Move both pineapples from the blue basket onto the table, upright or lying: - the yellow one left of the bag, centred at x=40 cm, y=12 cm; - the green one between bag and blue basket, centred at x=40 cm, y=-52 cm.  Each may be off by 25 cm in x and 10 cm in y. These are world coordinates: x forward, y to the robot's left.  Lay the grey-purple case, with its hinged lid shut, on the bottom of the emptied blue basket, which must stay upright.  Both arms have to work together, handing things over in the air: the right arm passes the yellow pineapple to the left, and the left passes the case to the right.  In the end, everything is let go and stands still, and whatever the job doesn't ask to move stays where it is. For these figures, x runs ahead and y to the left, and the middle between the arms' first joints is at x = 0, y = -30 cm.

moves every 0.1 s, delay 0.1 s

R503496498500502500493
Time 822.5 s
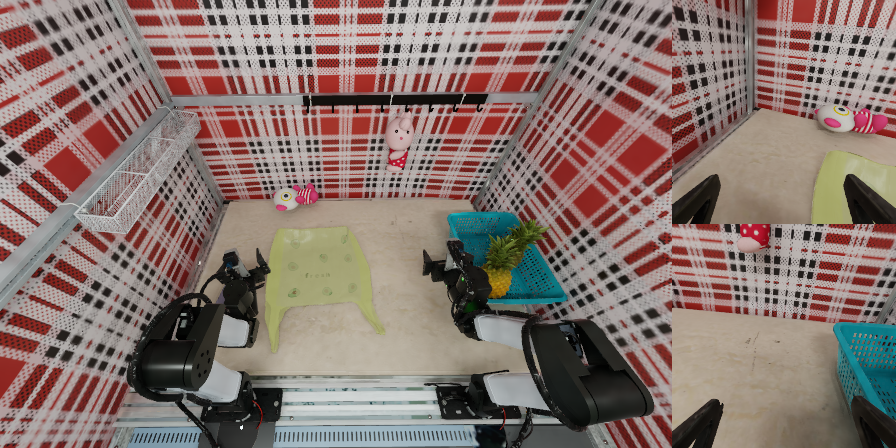C549 R578663360493517598599491508095 L421661357471504596595491529095

R507492496500504499493
R515482492499508498490
R522473489500513497493
R533467484498518496500
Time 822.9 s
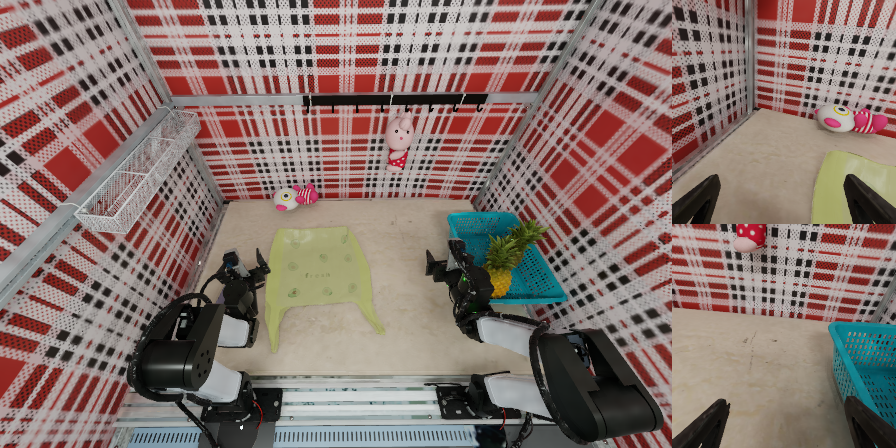C549 R579661359497518598599490505083 L421661357471504596595491529095

R541467482497522496500
R546476480495524495500
R547486478493524495500
R540498481491520496500
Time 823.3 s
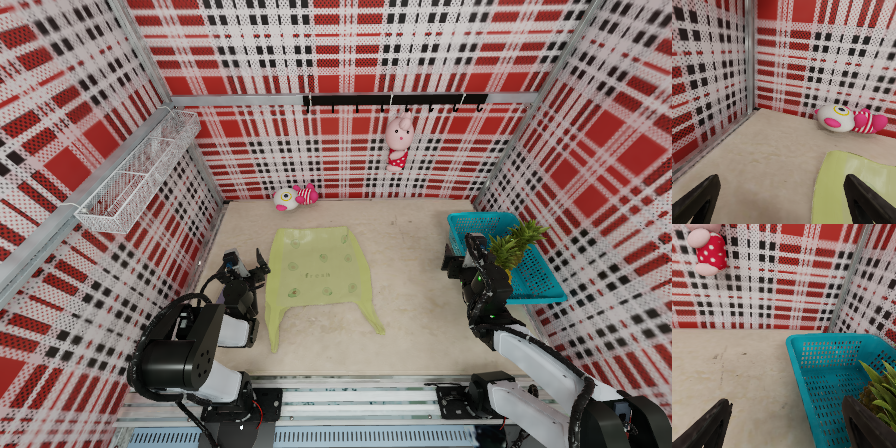C549 R590649353516516597598488486082 L421661357471504596595491529095

R538502481492518496500
R535502483494517496500
R532501484496515496500
R524499487498512497500
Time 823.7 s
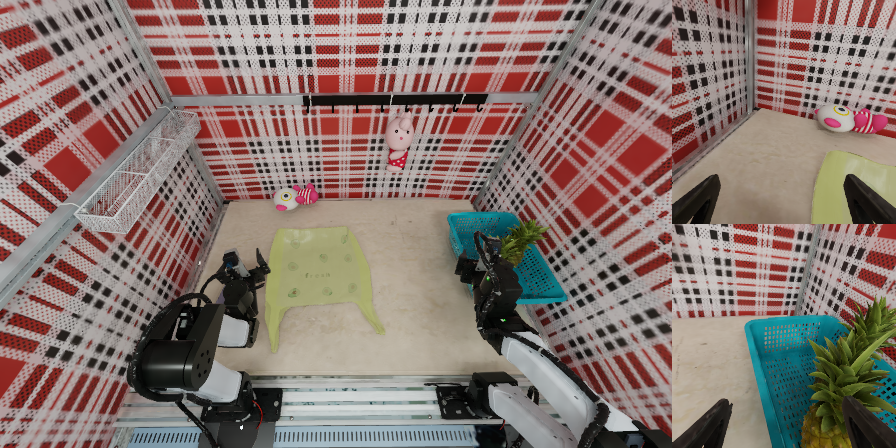C549 R601650347534522591594483469082 L421661357471504596595491529095

R520500489499510497500
R517502490499508497500
R516504490499507498500
R513504491499506498500
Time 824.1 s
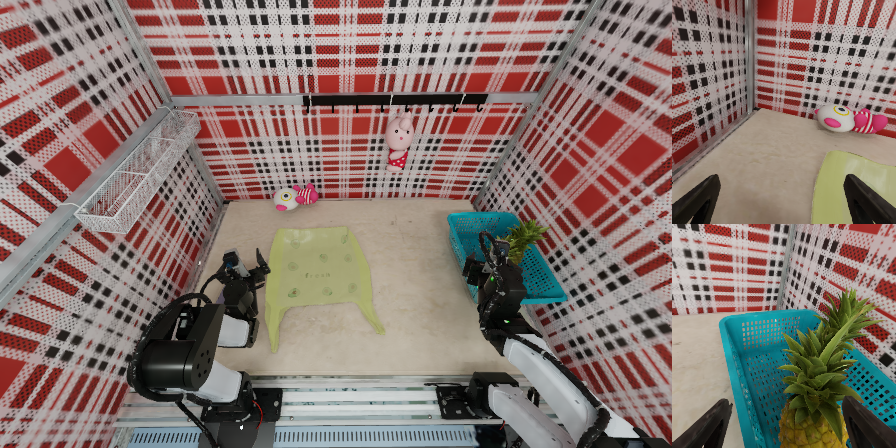C549 R608651344543523587590481461082 L421661357471504596595491529095

R511502492500506498500
R509501493500505498500
R510502493500505498500
R511501493500505498500
